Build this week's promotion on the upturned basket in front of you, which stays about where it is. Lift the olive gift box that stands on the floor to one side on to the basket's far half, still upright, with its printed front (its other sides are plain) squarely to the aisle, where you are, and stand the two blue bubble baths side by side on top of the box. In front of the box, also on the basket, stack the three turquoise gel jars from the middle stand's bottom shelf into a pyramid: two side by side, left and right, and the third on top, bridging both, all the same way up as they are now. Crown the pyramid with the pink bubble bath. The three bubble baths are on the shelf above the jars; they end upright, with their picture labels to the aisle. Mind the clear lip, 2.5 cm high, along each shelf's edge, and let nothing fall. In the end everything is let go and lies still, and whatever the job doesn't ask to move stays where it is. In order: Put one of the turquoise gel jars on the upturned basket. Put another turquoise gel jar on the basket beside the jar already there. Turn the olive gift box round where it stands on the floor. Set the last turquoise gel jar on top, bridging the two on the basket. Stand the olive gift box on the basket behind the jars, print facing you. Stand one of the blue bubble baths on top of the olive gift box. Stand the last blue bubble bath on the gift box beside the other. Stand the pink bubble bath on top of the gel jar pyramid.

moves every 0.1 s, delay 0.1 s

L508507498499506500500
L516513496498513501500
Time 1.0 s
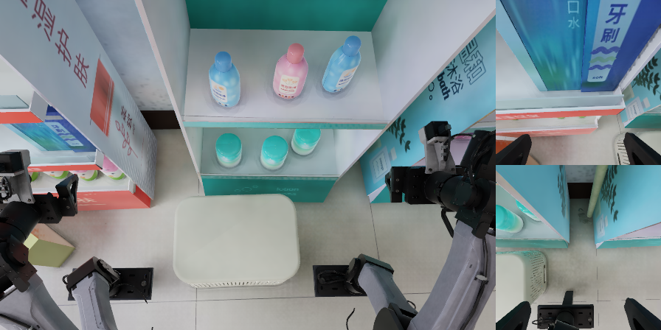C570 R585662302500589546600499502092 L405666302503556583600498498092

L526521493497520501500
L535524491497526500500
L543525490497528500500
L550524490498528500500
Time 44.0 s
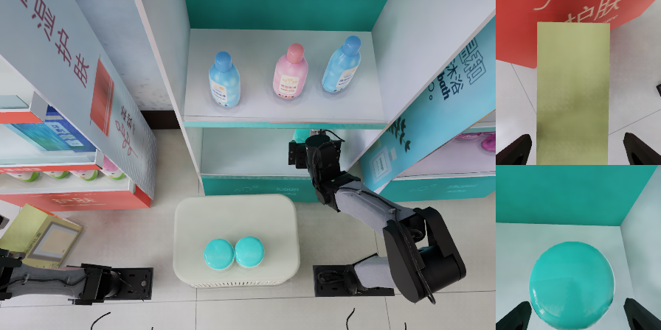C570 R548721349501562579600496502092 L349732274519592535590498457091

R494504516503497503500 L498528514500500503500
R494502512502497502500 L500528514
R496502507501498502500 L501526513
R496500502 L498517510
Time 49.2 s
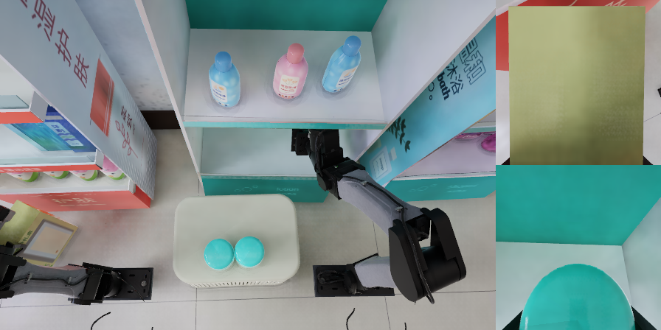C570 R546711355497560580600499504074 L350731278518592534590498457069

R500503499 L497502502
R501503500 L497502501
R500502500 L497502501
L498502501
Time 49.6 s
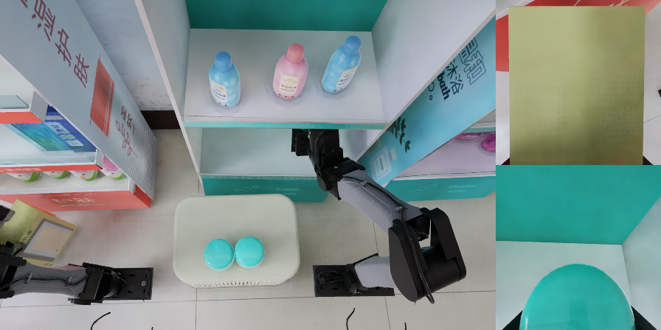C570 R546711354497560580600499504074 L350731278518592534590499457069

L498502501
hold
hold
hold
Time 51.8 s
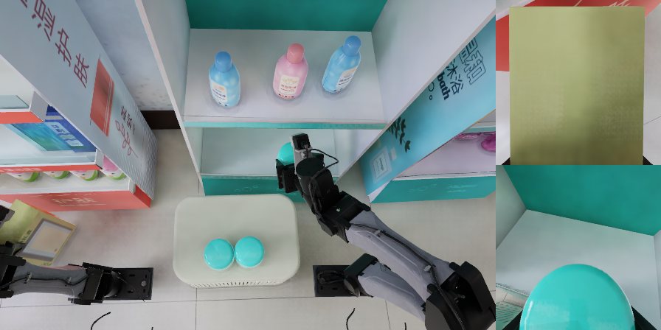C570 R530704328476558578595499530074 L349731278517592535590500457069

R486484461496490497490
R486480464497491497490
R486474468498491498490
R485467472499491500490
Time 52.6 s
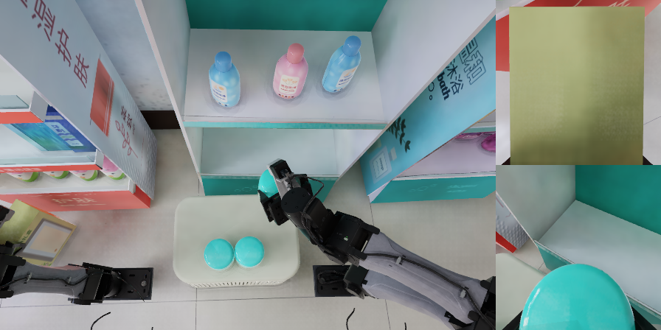C570 R516694306459561568585498553074 L349731278517592535590500457069

R485472465500490499490
R485473465500490499490
R485475465500490500490
R485478465500489500490
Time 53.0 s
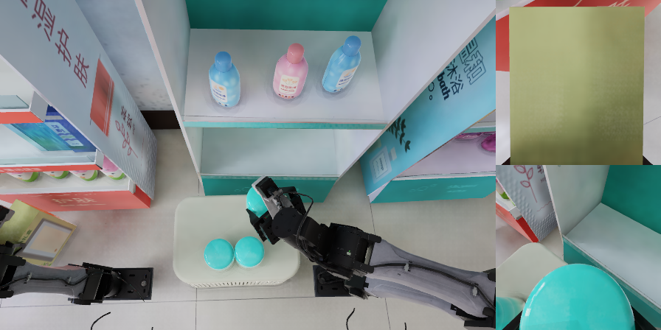C570 R509688294449561561576498565074 L349731278517592535590500457069

R485481465500490499490
R484484465500489499490
R482485465501489498490
R483487468501490499490
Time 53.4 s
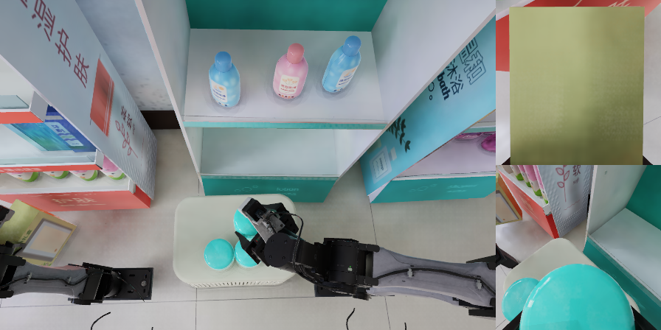C570 R502685282440560553565499576074 L349731278517592535590500457069

R491488479501494499490
R493491484501496500490
R494492487501497500490
R492493485501496500490
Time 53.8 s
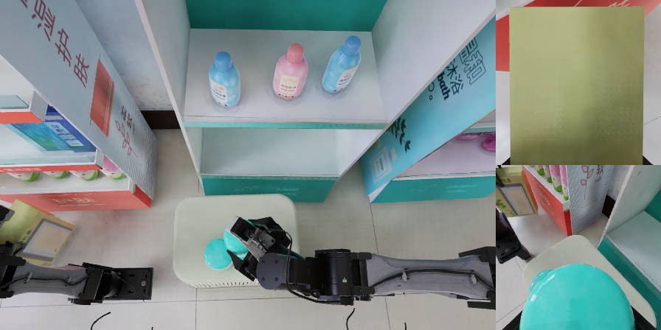C570 R497685273436561547557497582074 L349731278517592535590500457069

R491493486500496501490
R494489492500498502490
R496490496500499503490
R497492498500500504490
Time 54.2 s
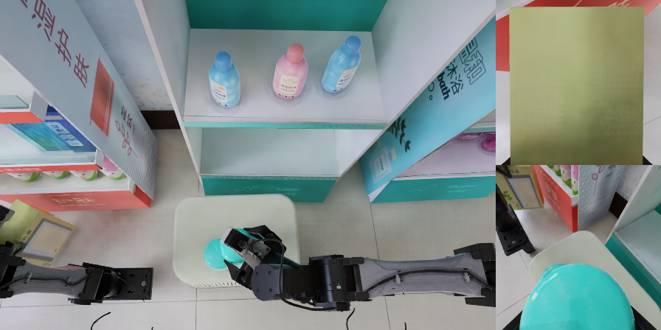C570 R496687269435563544553496585074 L349731278517592535590500457069

R497495498500500504490
R498499497500499503490
R499504497
R501508496
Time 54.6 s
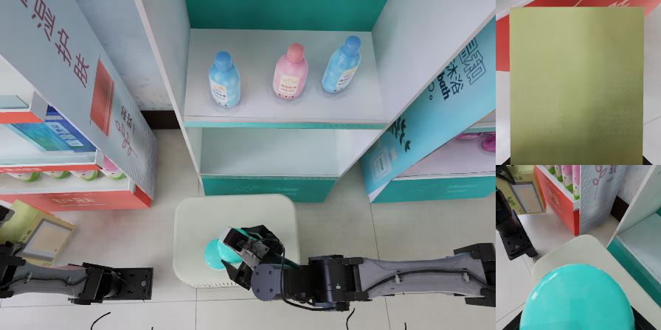C570 R494687269433561544554498584074 L349731278517592535590500457069

R501505496
R501502497
R501499498
R501499498
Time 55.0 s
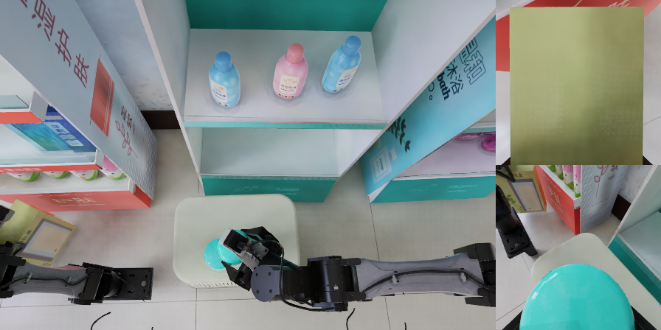C570 R494688269433561543553498585074 L349731278517592535590500457069

R502500498
R502500498
R502500498
R502500499
R503500499
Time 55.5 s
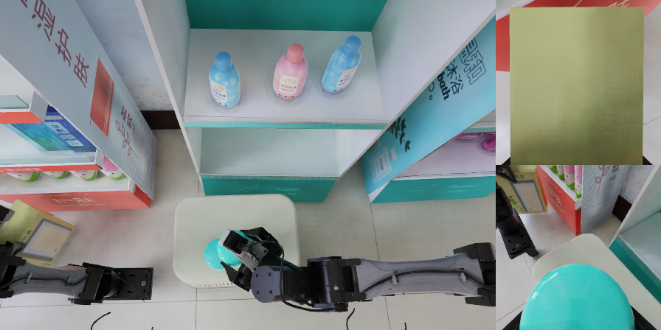C570 R494688268433560543553498585074 L349731278517592535590500457069

R503500500
R503499500
R502499501
R502499501
R502499501
R502503501 L515497499499505500490
R502506501 L529495499498510500490
R502510500 L543492499497515500490
R500509501 L550485497496518502490
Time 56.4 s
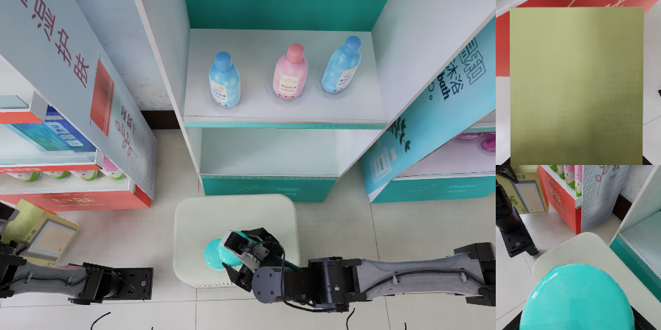C570 R495689268433561543552498585074 L353733279520592534588498453069

R499508501 L544481495496518504490
R500511500500500498490 L543481492495518504490
R502515499500499496490 L545484489494519503490
R503517499500499494490 L544487488493518502490
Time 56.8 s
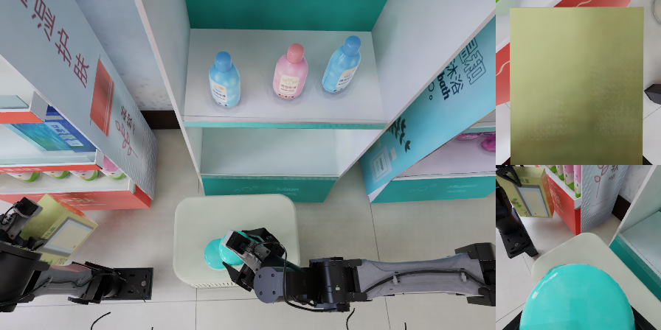C570 R495690268432559543553499585074 L366728283523592531579501439069

R503517498500499494519 L547485487493519501490
R503517498500499494519 L548484488493519501490
R503517498499499494515 L543485487494518501490
R504518498499499494500 L544484488495518500490
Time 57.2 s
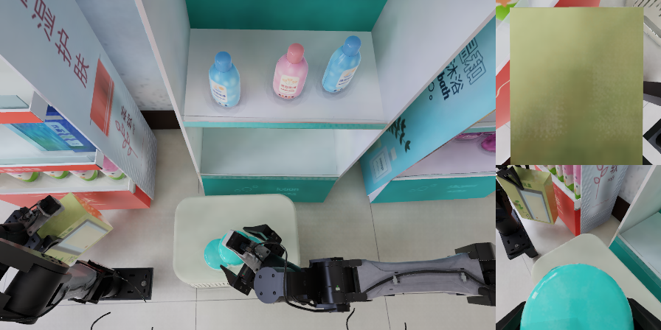C570 R495689268432559544553499585091 L378724284526593525567501426069

R504518498499499494500 L545484488495518499490
R504518498499499493500 L537487488495515499490
R503515498499499494500 L534487487495514498490
R502512498499499495500 L530487488495512497490
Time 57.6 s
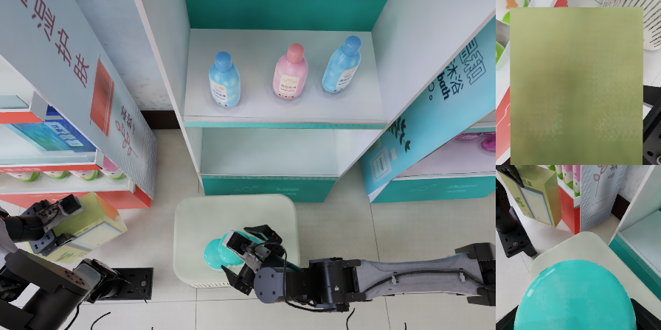C570 R495691268433559544553498585092 L389720286529593521554502416069

R508498494499499496500 L530484491496512497490
R514483490499499497500 L530481492497511497490
R515475490 L525481493498508497490
R521454494501502502500 L529470498500505497490
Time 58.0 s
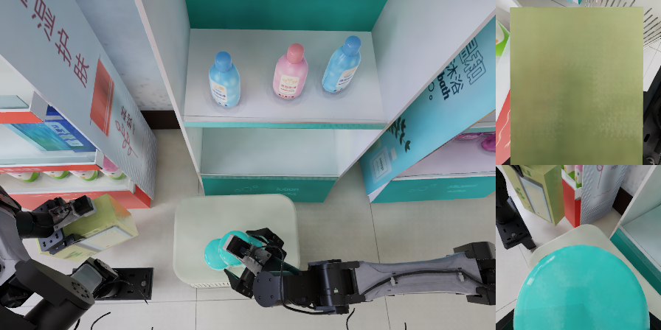C570 R497693266435563542551496586092 L398717286534593515542499409069

R527442498502505504500 L533459503501502497490
R534437512503511505500 L537447508503496498490
R538437527504516505500 L538441510503489497490
R536450538505518504495 L530450506501485496490
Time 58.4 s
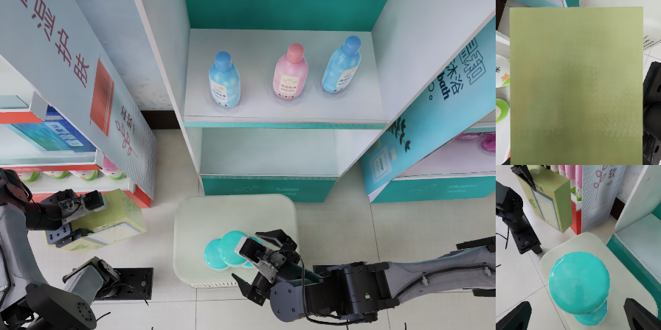C570 R502676265432559544554499584092 L407707290535593515536502407069

R533460542505518502495 L521461502500484496490
R530467541505517502500 L513471501499485497490
R522473529505512502500 L507479501500489499490
R521470528505511502500 L504479504502491501490
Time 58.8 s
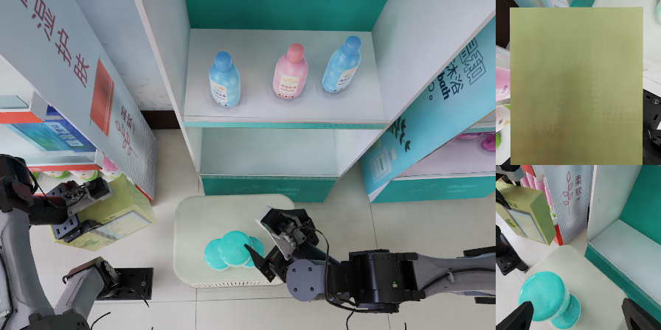C570 R509666277439555557568500573087 L414697291537591518545499411068

R523468530506511502500 L503479506505491502490
R526462536507513503500 L503477508506492502490
R521470526506509502500 L501480507506493503490
R521470524507508501494 L502477509506492503490
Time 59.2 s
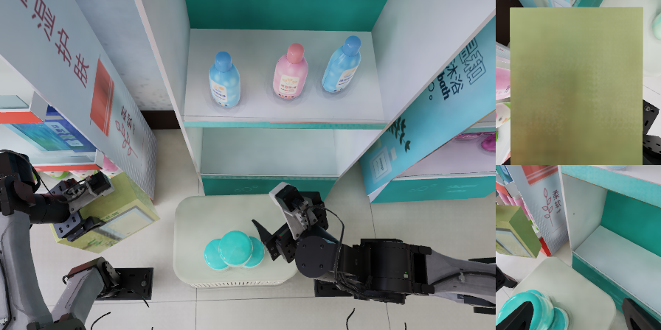C570 R513659286446551566578501563087 L416694291536591519551498414068

R524469526507509501494 L505474510507492503490
R526466529507510502500 L505472511508491503490
R524467526507509502500 L507467513509489504490
R520470522506507502500 L510464516509487504490
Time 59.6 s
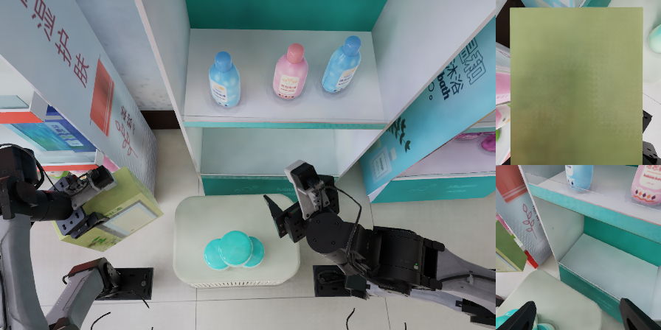C570 R519653295454547575585500553082 L420689292536591521555498416068

R521469524507507502500 L512464517510488504490
R522467528507508503500 L511466518511487503490
R520467527508507503500 L506471518511487503490
R519466529509506504500 L507471520512488504490
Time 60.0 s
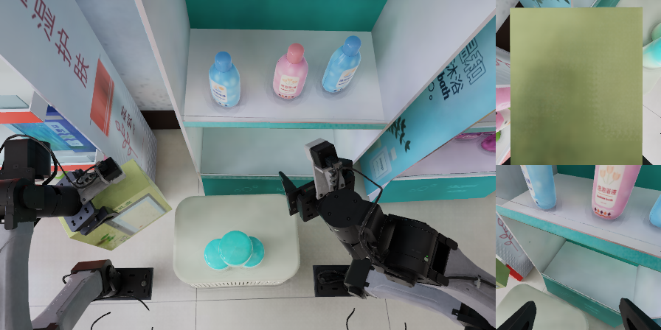C570 R527648305464544582591498541082 L427682293536591522559497419068

R518466530509506504500 L510469523513489504490
R520465533510507504500 L515467526515490503490
R511468523509503504500 L509471527515490502490
R511469524510503504500 L510474530515490501490
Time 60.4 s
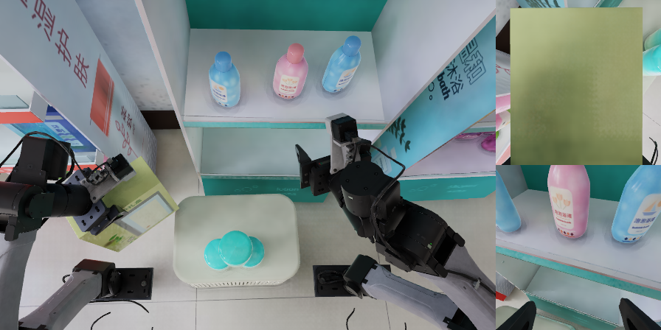C570 R535644315475541588596498528082 L433677292534591522561497421068

R514468526511503503500 L513473533516491501490
R520467533512506503500 L520470535517493501490
R513469525511503503500 L516471535518494499490
R512469525511503503500 L514472536519493498490
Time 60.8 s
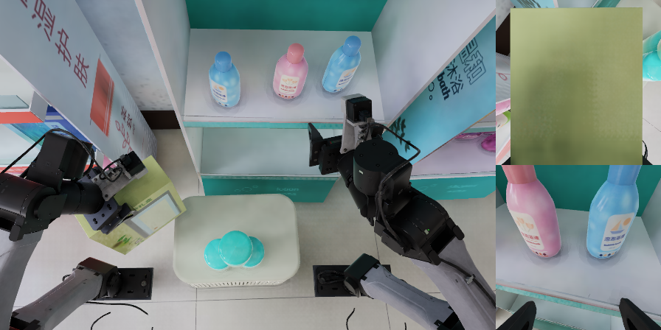C570 R542642324484537592598497518082 L439675292533592520561495421068

R515467528512504503500 L514473536520494498490
R521466534513507502500 L519471537521496498490
R514468525512504502500 L517472537521496497490
R504469513511499502500 L524470539522497496490
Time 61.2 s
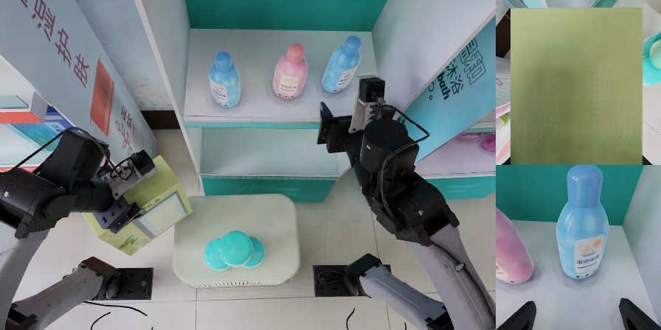C570 R548640334493533594600498509082 L443674292532593518561494421068

R498470504510497502500 L533469540522499495490
R498472501509497501500 L544469540522502495490
R499474500508497501500 L551469540522504492490
R499476500507497501500 L552469541523504491490
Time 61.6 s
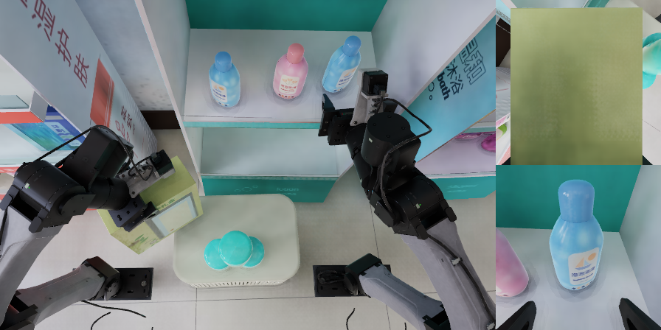C570 R548638336493530595600498508082 L452673292532594515555495416068

R500479500506498501500 L553470540523505491490
R500485500504499501500 L555470538522507490490
R500494500 L555471537522508490490
L557474535521510489490
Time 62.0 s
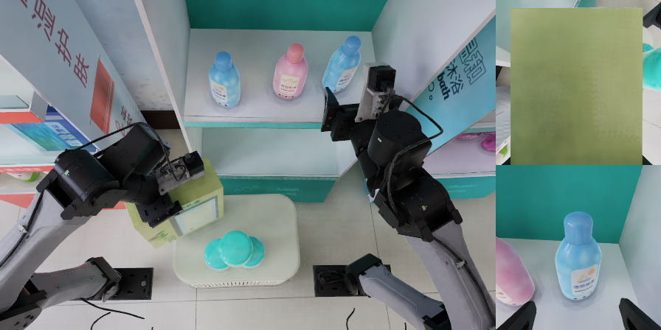C570 R548633336490524597599499510082 L465673294533594511544495410068

L559475533521513488490
L551475531521512488490
L554476529520515487490
L557476526519518487490
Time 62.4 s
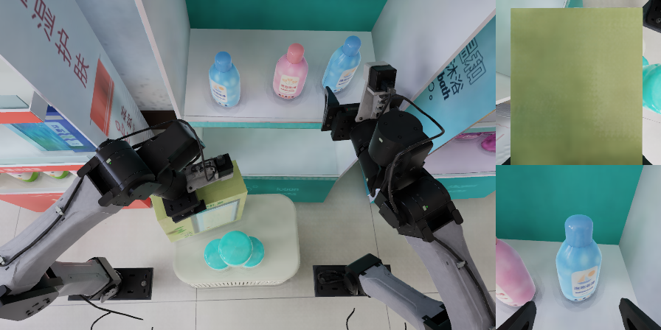C570 R548632336490524597599499510082 L476675295533594507532496405068

L551474525518516486490
L554480523517517486490
L554484521517518486490
L551490521517517486490
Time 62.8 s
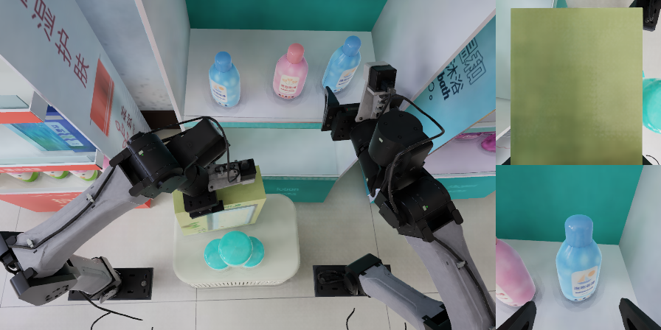C570 R548632336490524597599499510082 L486677296534594501516496401068

L549495521516515485490
L540494523516510484490
L533497523515506485490
L527499522515504487490
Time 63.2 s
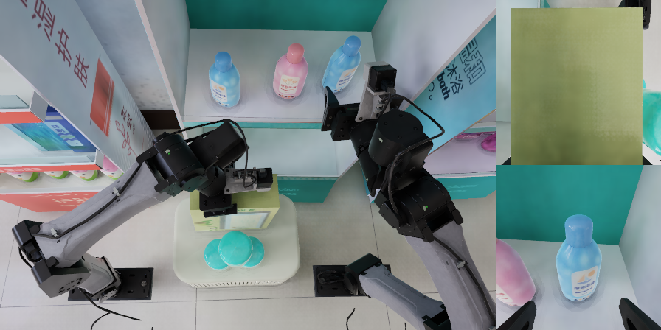C570 R548632336490524597599499510082 L494682297536593498503496400068

L524498522514503487490
L524495522515502486490
L524497522515502486490
L524501522514501487490
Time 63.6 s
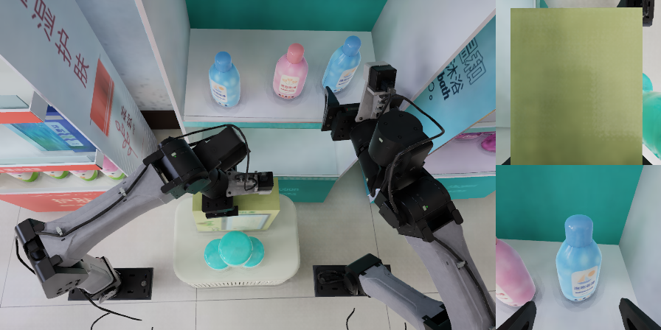C570 R548632336490524597599499510082 L494686297536593498502497400068

L524505523514501488490
L521506520511501491490
L517506517509501494490
L514506514507502496490
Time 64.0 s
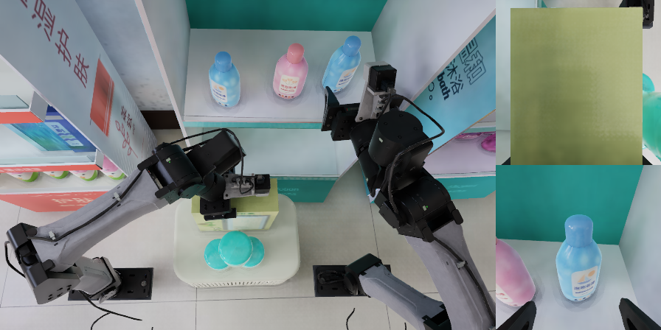C570 R548632336490524597599499510082 L494687296539592499501498400068

L514507514507502496490
L512506512506502497490
L509506510505502499490
L507506508504502500490
L505506506503502501490
L503506504502502502490
L503506504502502502490
L503506505502502501490
L504506505502502501524
L504506505502502501524
L504506506503502501518
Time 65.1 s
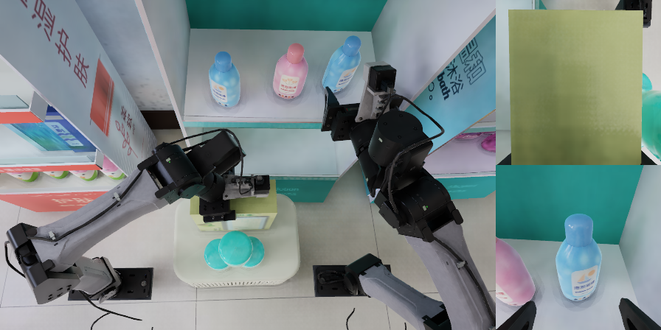C570 R548632336490524597599499510082 L494687295539592497501496400082

L504506512506501501500
L504505512506500501500
L503503512506500501500
L502501511506499500500
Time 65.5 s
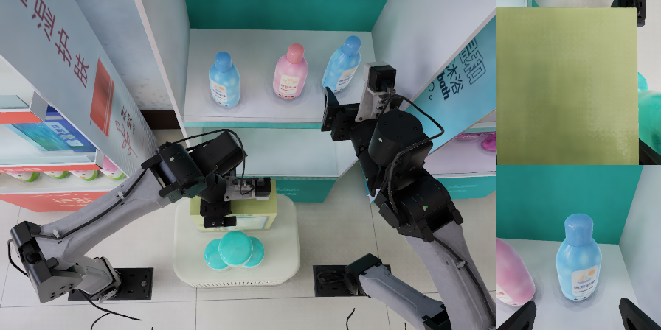C570 R548632336490524597599499510082 L494689295538592494499494400091

L502500510506499500500
L501499508504499500500
L500499505
L500499502
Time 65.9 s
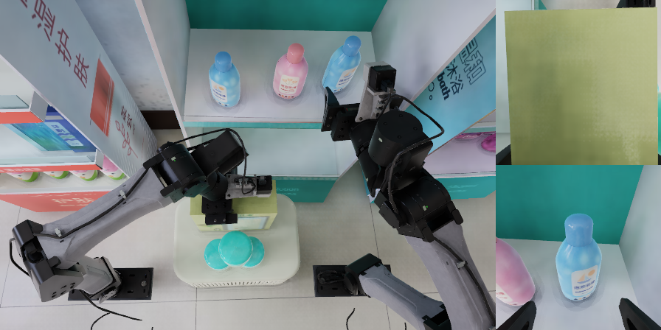C570 R548632336490524597599499510082 L495689297538592498499499400091

hold
hold
hold
hold
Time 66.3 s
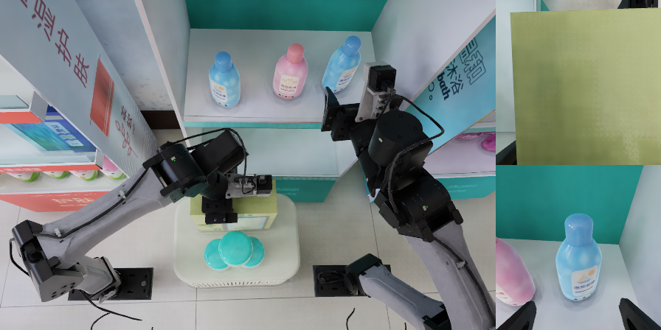C570 R548632336490524597599499510082 L495689298538592499499500400091

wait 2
R499504514
R499507528
R497509539
R493506543502498500500
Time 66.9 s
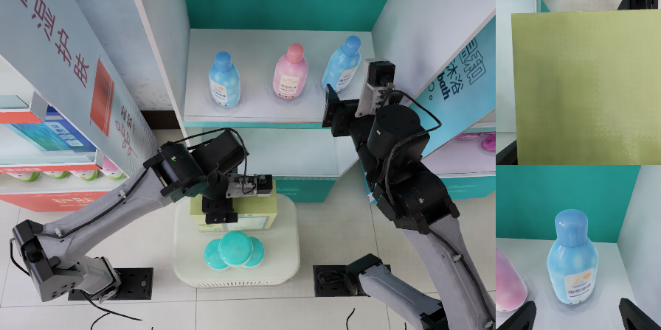C570 R549635340493527596600498508082 L495689298538592499499500400091

R491498534505497501500
R492490526507496501500
R493484515508497501500
R495482509507497500500
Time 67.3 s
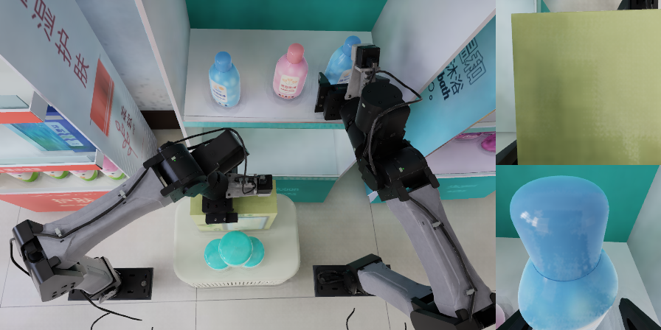C570 R548641350493530595600499508082 L495689298538592499499500400091

R495483506507497500500
R495484505506498500500
R496484505506498499500
R496485504506498499500
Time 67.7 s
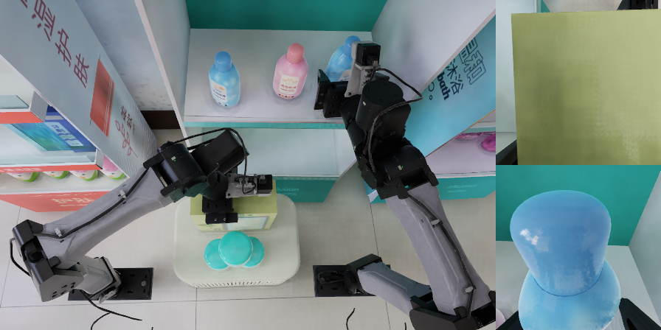C570 R547640351492529595600500509082 L495689298538592499499500400091

R497486503505498499500
R498488502504499500500
R498490501503499500460
R499495500501500500460
